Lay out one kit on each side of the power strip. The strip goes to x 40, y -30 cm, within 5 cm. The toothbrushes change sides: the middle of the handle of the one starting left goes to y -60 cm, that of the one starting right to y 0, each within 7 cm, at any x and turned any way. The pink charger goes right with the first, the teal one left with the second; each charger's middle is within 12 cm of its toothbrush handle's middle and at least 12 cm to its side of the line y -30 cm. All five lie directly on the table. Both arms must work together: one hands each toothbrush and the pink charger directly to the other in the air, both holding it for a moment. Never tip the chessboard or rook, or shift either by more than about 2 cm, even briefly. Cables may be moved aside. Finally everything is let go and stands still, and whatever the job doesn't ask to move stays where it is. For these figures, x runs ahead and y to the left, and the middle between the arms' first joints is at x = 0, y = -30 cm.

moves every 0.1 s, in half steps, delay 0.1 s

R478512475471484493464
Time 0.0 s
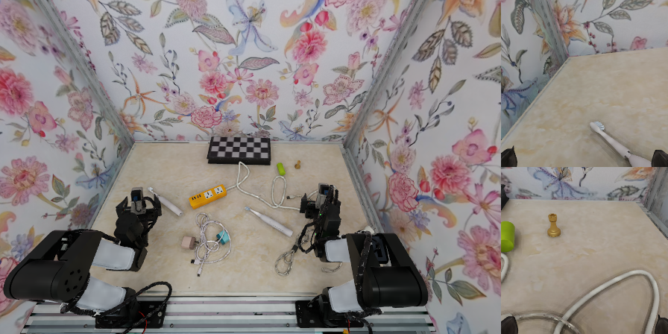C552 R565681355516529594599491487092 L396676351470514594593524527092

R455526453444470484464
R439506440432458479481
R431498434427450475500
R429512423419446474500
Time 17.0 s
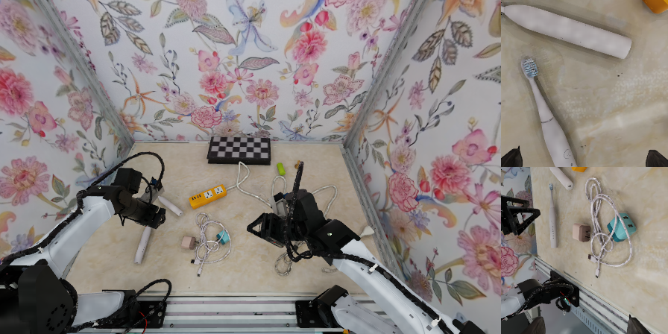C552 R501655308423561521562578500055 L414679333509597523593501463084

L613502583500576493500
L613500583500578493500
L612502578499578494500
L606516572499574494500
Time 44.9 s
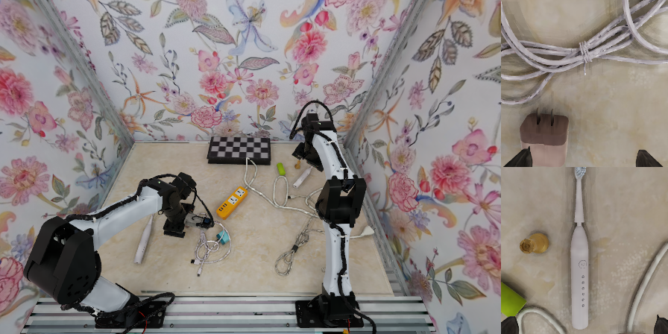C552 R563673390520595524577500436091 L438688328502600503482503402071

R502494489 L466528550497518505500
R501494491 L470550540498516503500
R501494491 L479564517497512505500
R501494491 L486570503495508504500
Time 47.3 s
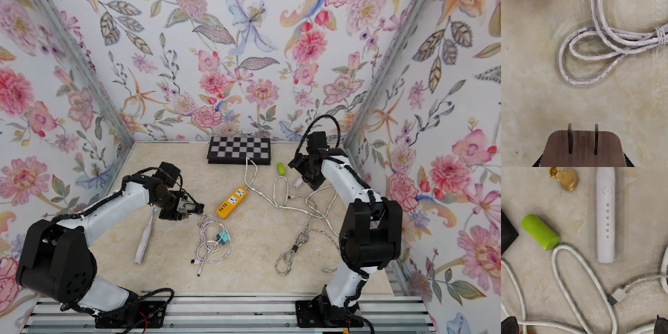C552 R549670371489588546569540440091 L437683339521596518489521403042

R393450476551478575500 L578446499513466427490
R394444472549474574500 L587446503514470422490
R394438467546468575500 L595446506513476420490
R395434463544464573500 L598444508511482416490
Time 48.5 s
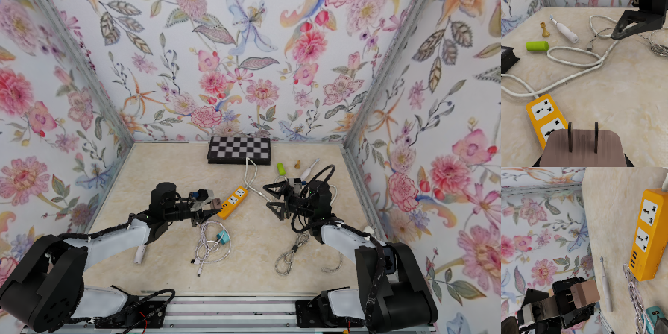C552 R509661342410517540513598488091 L474670339590529532531508405042

R413470458525442531500 L574442494500536440490
R421480473519456522500 L563452499498534450490
R450478488519472515500 L542450502504524466490
R476472496518482510500 L522452500507514476490
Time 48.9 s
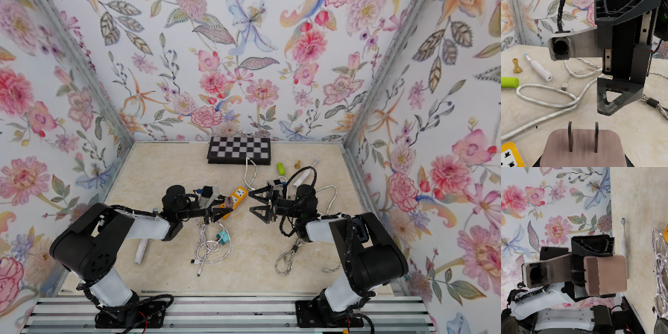C552 R497662337402506520504600493091 L484670339598510518519497402042

R492478497514490507500 L507458493507508486490
R497486498511492505500 L503474495506504492490
R497490498509492504500 L502484497503502495490
R497494498509492504500 L503488499
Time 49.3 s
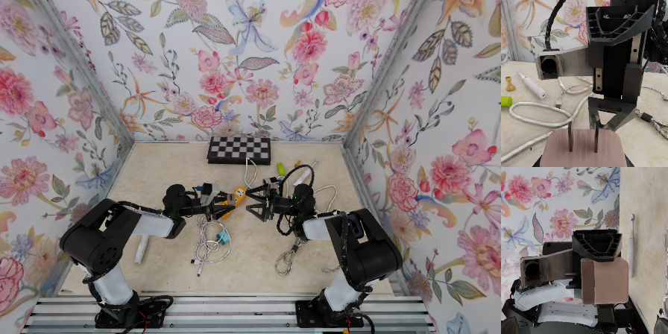C552 R495660337402502518502600496091 L485666339599503515515498401042

R497494498508492503500 L503488499
R497496498508492503500 L503488499
R497498498506492502500 L503490499
R497498498508492503500 L503490499
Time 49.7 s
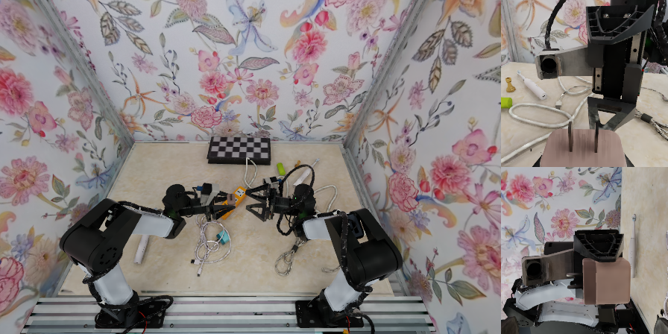C552 R495659337402502518501600497091 L485665339599503515515498401042

R497498498509492501500 L503490499
R497498498509492501500 L503490499
R497498498506492502500 L503490499
R497498498506492502500 L501490498
R497498498507492500500 L500494500
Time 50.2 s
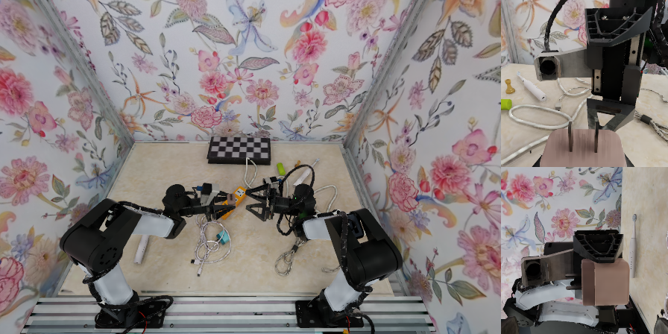C552 R495659337402502518501600497091 L485665339599502514514498401042

R498500499506492502500 L500496500
R498498499506492502500
R497498498507492500500
R498498499507494500500
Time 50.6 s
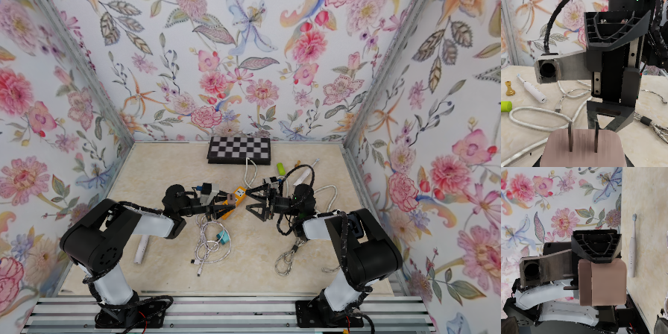C552 R495659337402502518501600497091 L486664339599501514514498401042

R476502508509496501500
R452504514511498502500
R431508516511498502500
R426510520509500501500
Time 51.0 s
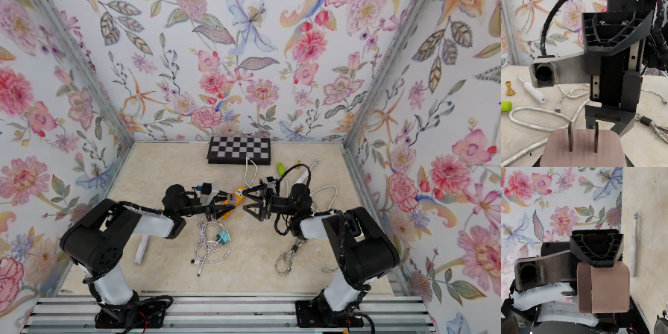C552 R491660337401502516502600497091 L486664339599501514514498401042

R441506520508500503500
R452504518508500503500
R473506515506500502500
R486504510506500502500
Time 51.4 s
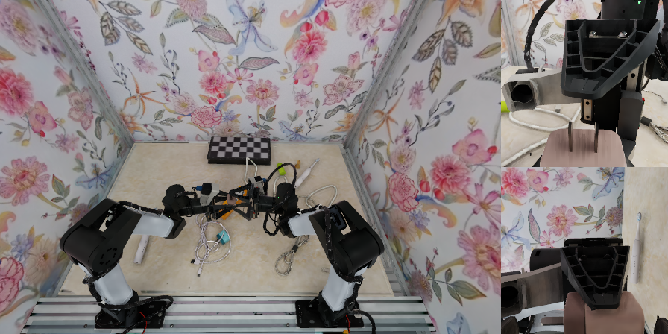C552 R482661338401502515502600498091 L486664339599501514514498401042

R494502508506500502460
R496502507506500502460
R496502507506498502460
R497502505506498502460
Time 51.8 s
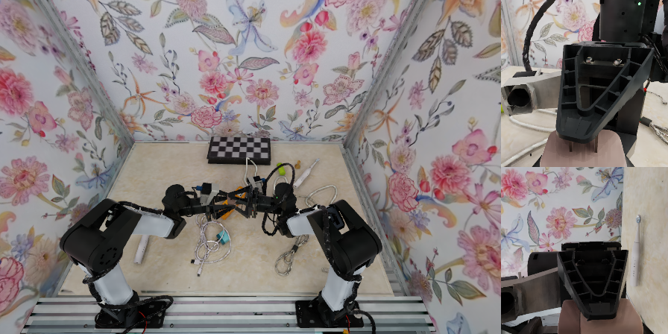C552 R481661339401502516502600497059 L486664339599501514514499401042

R497502505506498502460
R497502505506498502460
R497502505506498502490
R497502505506498502490
R497502505506498502490
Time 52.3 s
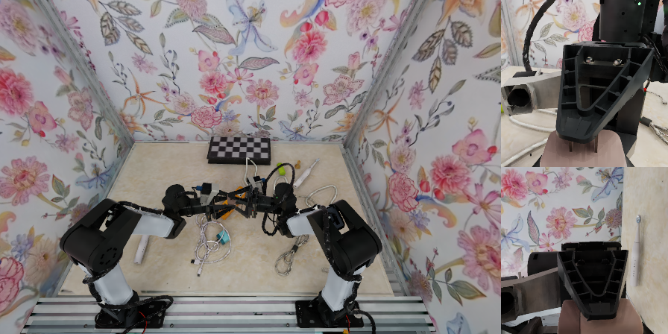C552 R481661339401502516502600498059 L485664339599501514514499401042

R497500505506498502490
hold
L502498497
L504498498498502499527
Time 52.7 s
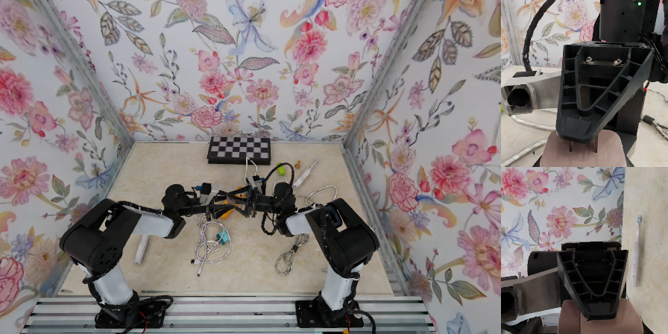C552 R480661339401501515501600498059 L485664339599501515515499401042

L504498498498502499527
L502498497498502499524
R501496498
R501494498 L495504504
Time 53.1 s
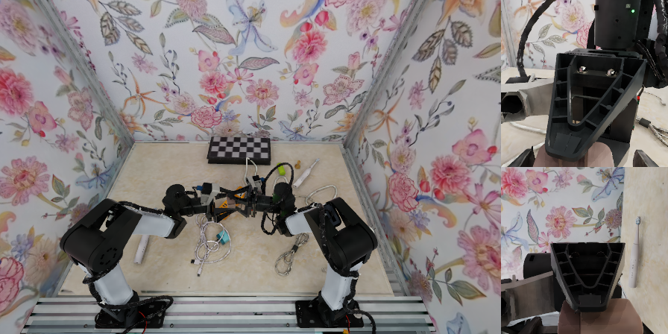C552 R480662340401501515501600500059 L486663339599500513513498401067

R501494498 L495504504
R501496498 L495506504
R530504491501500496490 L469508499499500502500
R559510487500500493490 L441512494496500502500
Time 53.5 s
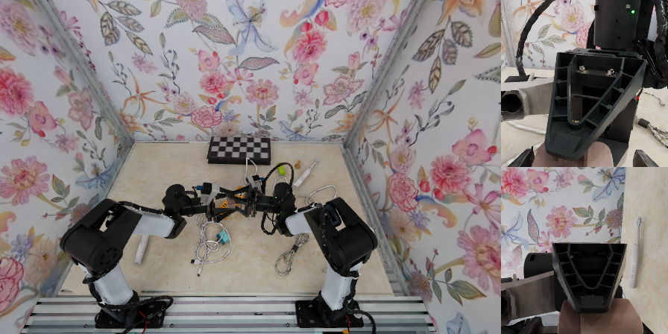C552 R480662340401501515501600501059 L486663338599500513513498401067

R606522497508518477490 L427528494462484513500
R640526510517536463490 L419540498429466522500
R648526528526540450490 L432536490413460528474
R642536540529538442490 L438544492405454533474
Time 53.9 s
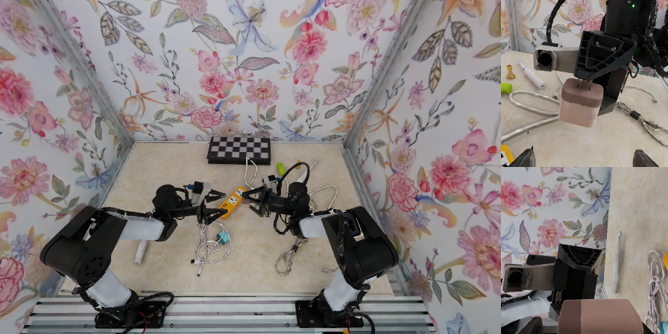C552 R499662343406510531514598511059 L477662336598508519520480404057

R639558551521534432490 L439568487399452538485
R636566556516530426490 L439584480397450542500
R636560556513522420490 L439582476402448545500
R635556550510514417490 L440572474410448548500
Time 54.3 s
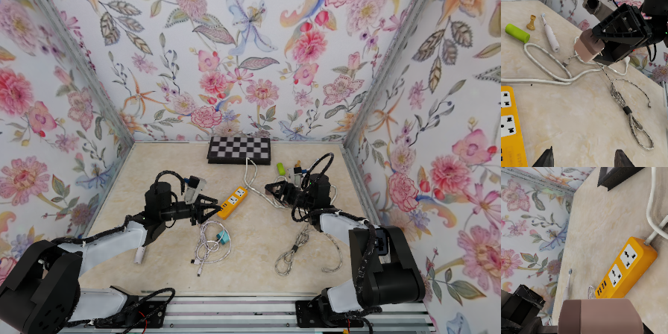C552 R521667356422533553548586519059 L470665334589532531544449426042

R636556546502506415490 L440564471419448549500
R636566541493500413490 L441566465422448551500
R638574535483492414490 L439570461427446554500
R638572528476488414490 L436568459432446558500
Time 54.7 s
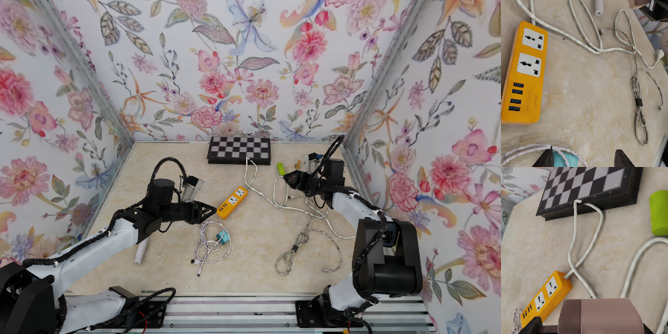C552 R539669368441553560577561522059 L466667332576556534565440454042

R637566522469478417490 L436564459440444561500
R635562519464472418490 L433560460445444564500
R632560515457464425490 L432562461448446566500
R631560509449460429490 L429564462453446570500
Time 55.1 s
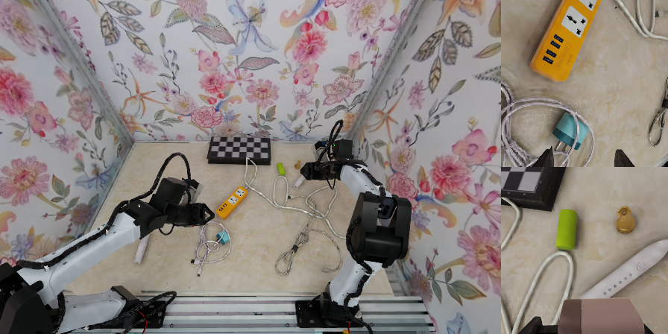C552 R561675382465577554594524526059 L464671327553579530585449486042

R618580505445454439490 L426562462459446571500
R602600499442452446490 L426558462464448575500
R558614481453462463490 L433554471471452575500
R525612471462472477490 L436552476478456575500
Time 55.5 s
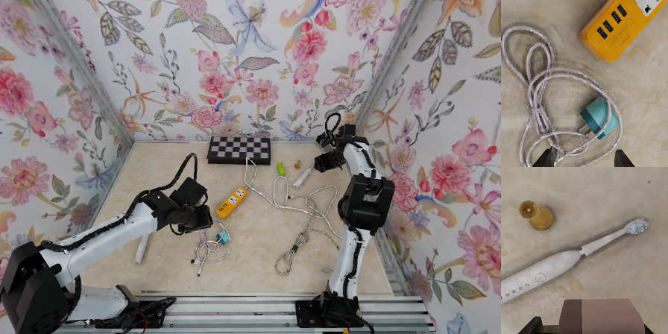C552 R581687396487593536589495545059 L461678323519596522596477515042

R501584455472484491490 L442564482484468556500
R496558466482494498490 L444574484489480538500
R492550468486498503490 L446556487492488526500
R491550470486500503490 L452540489494494520500
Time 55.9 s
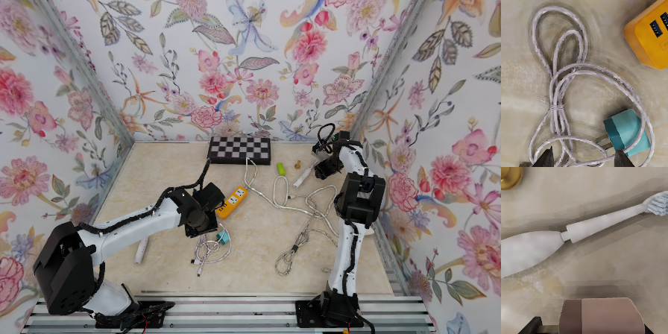C552 R582696393490595528586494551059 L460685322502598518596493526042

R490540472488502504490 L460524495495496518500
R490530472487502505490 L460520492495498518500
R489522473487502505520 L458522491494498520500
R489518473487502505520 L456522490494498520500
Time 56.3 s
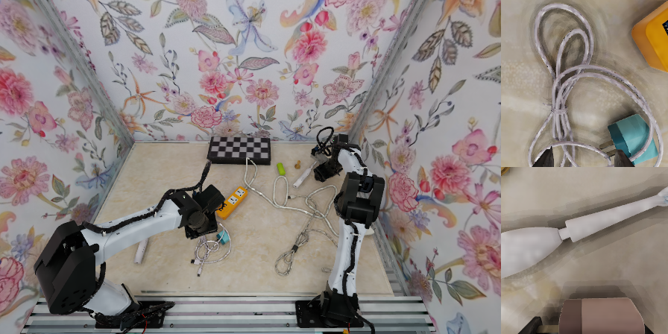C552 R583699393491596528585493551059 L460686322502598518596493527042

R489520473487502505519 L456522490494498520500
R489518473487502505500 L457522488492498519500
R489520473487502505500 L457522488492498519500
R490520472487504505500 L457522488492498519500
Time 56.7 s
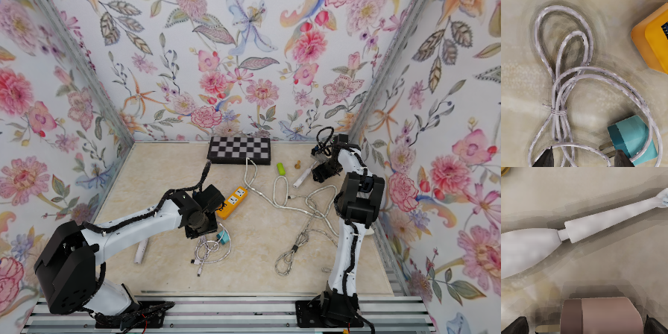C552 R583699393491595528585493552078 L460686322502598519596493527042

R490492457481504507500 L457522488492498519500
R490466443477504509500 L457522488492498519500
R493422432477504509514 L457522488492498519500
R498380428480504508514 L460520488493498517500
R494356412486504507507 L471512490494500513500
R490342394491504506500 L481504492496502509500
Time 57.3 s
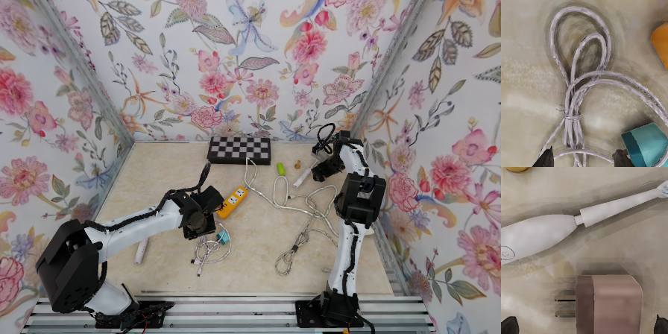C552 R582692390490597524585496552091 L456688322497598517596498529042

R483362392493506507500 L489502495498502506500
R478396401492506509500 L491502496
R480452426489504509500 L493502496
R483490443485504512500 L493502496
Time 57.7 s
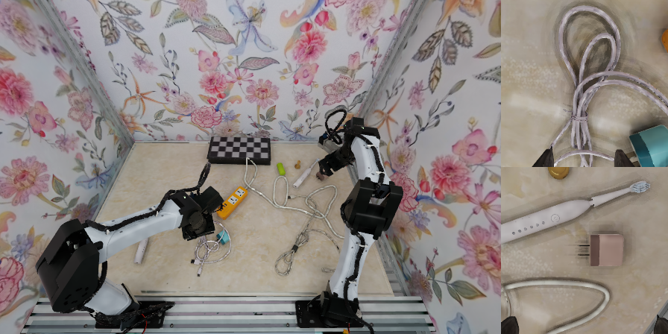C552 R581670381491595529585492552091 L455689321495598517596500529042

R486504452483504510500 L493502496
R487500458486504510500 L493502496
R488498461486504510500 L493502496
R488498461486504510500 L493502496
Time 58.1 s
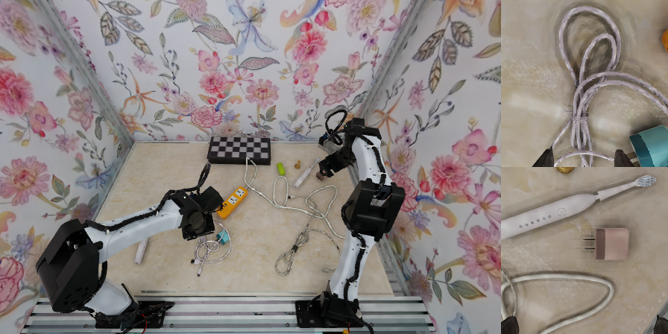C552 R581670380491596527585493552091 L455689321495598517596500529042

R488498461488504511500 L496502495
R489498463488504511500 L496502495
R489498463489504509500 L497502498
R489496463489504509500
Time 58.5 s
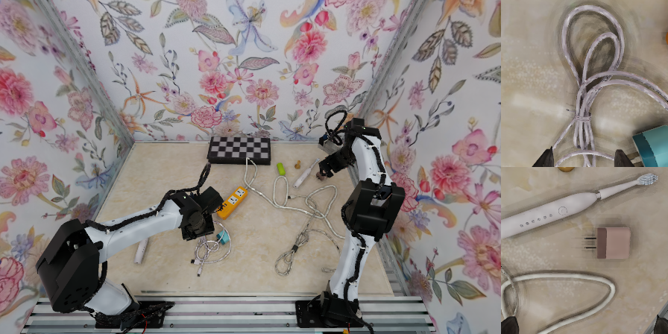C552 R581670379491596527585493552091 L455689321494598517596501528042

R489498463489504509500
R489496463489504509500
R489496463489504509500
R489494466489504509500
R489494466489506509500
R489494466489506509500
R489494466489504509500
R489494466489504509500
R489494466489504509500
R489494466489504509500
R489494466489504509500
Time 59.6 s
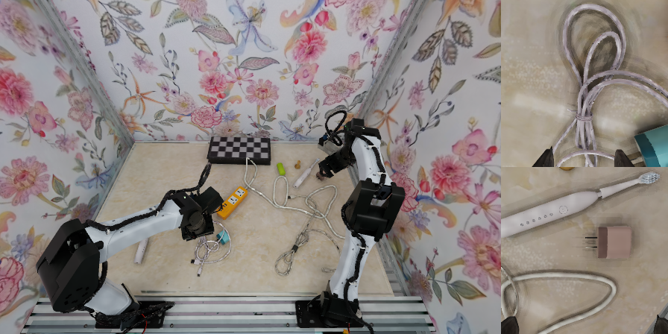C552 R581670379491596526585494552091 L455689321494598516596502528042

R490494469492504509500
R492492476493504507500
R495492482497504505500
R496490488
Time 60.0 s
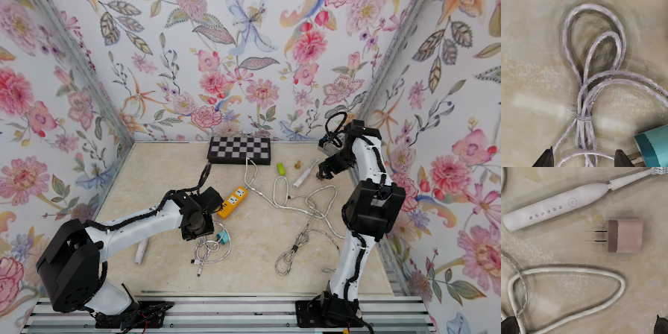C552 R580671377488597523585498552091 L455689321494598516596502528042

R497490491
R497490491
R498490489 L500522510502502497500
R498490489 L501546520503504495500
R498490492 L500560522503504495500
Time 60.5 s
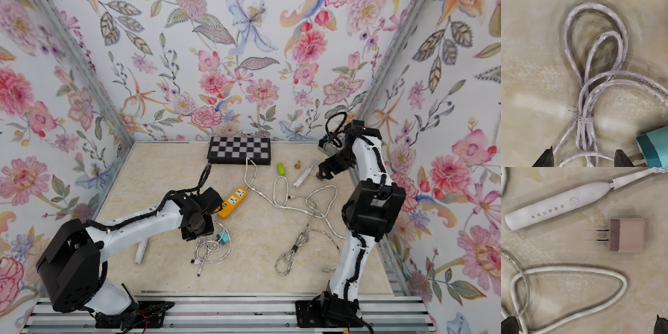C552 R580671376488597522585499552091 L454691321493599516596502528042

R498490492 L506558523503504495500
R498492492 L511544519504504493500
R498492492 L512536518504502493500
R498492492 L512520515504502493500
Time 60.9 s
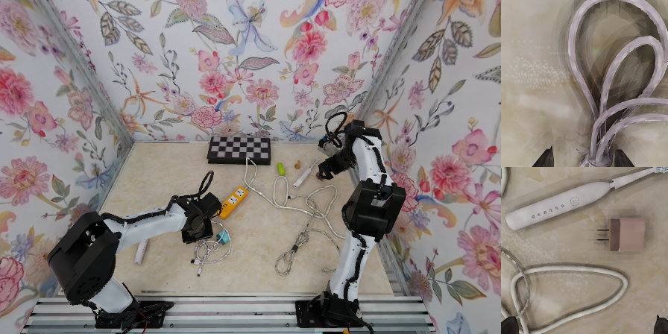C552 R580671376488597522585499552091 L452700322492599514596504526042

R498492492 L509514511503500495500
R498492492 L509514511503500495460
R498492492 L510514509503498495460
R500492493 L504512505501498496479
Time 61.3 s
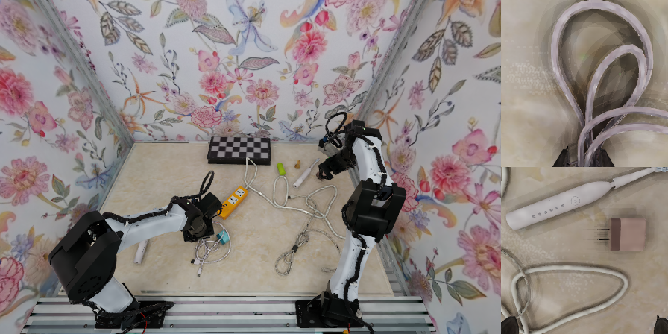C552 R580670376488597522586499552091 L453701323494598516597502526018

R499494494 L500514500498498499485
R499498497 L500512500498498499485
L500512500498498499485
L500514500
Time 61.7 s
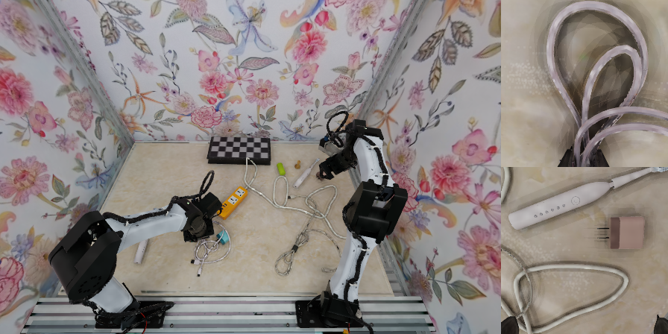C552 R580669375488596523586499551091 L453701323494598516597502525016

L500512500
L493488493496500499490
L485466487493500503490
L460458485
L435452482497502498490
L419454488503502492490
L410468487503504492490
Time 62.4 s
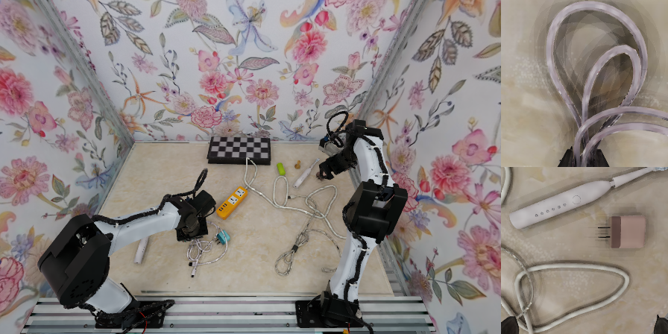C552 R580669375488597523586499551091 L443696322492599514596504527016

L412480487500506493490
L419486488501508491490
L439494497507510490490
L458502508509510490490
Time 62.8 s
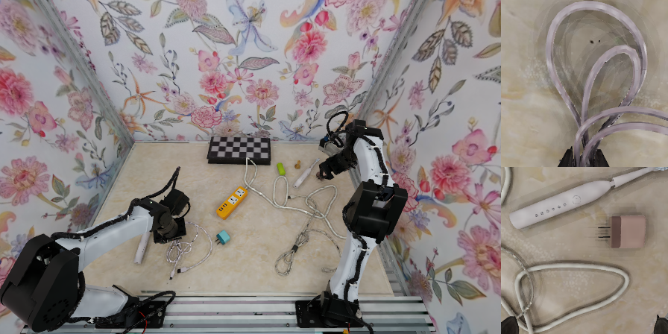C552 R580669375488597523586499551091 L428695319491599513595505530016

L488512514509510490490
L505518518509508490490
L515520517508506491490
L515524513506504492490
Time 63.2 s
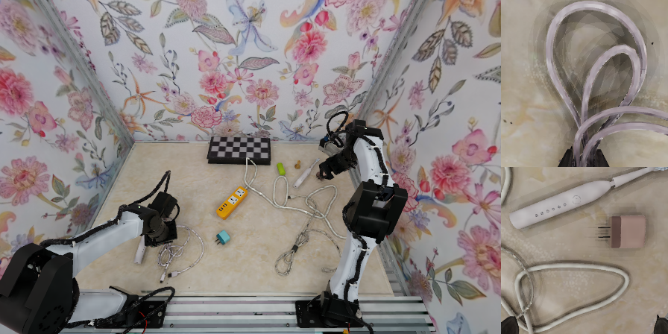C552 R580669375488597523586499551091 L422699318492599513596504527016

L515516513506502492490
L515506513506502492490
L514504512506502492523
L514504512506502492523
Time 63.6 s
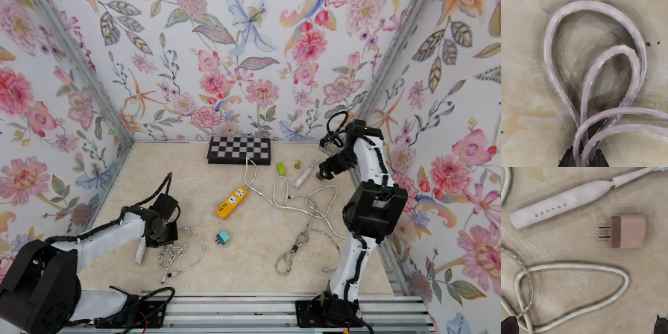C552 R580669375488597523586499551091 L422701318492599513596505526018

L515504513506502492519
L500500500500500500500
hold
hold
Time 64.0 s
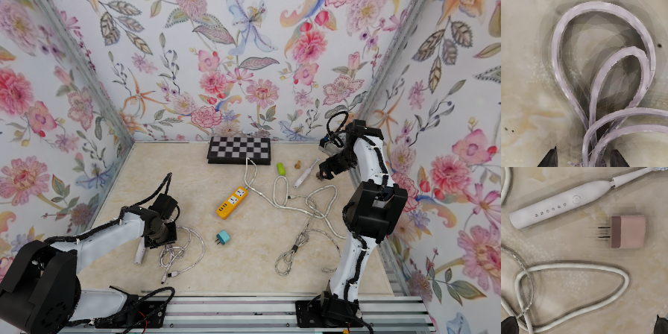C552 R580669375488597523586499551091 L421700318489599513596507527037

hold
L516480498500502493500
L531460494500502486500
L540418491497526486535
L549378495500548486535
L585376502502574487519
L613398497500592490500
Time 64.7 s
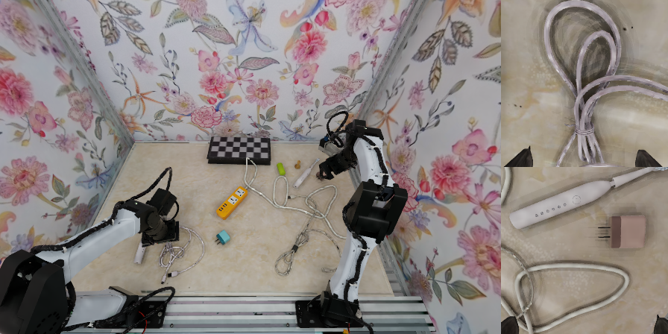C552 R580669375488597523586499551091 L424690317493599512599505515071

L642442490496604492500
L653472492494606494500
L659486497496604492500
L662486503498604489500
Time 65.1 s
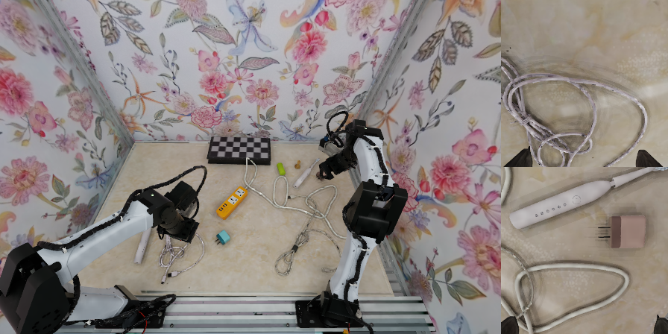C552 R580669375488597523586499551091 L444682317500599511593504464071

L662496510503598485500
L660508514507592483500
L612528513505562486500
L570538511502532489500
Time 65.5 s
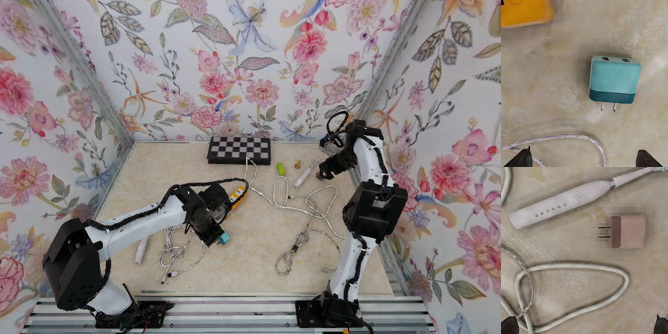C552 R580669375488597523586499551091 L465685318505600507566502425071

L538522509502512489500
L529506507503506488500
L524496504502504489500
L522494503502504489500
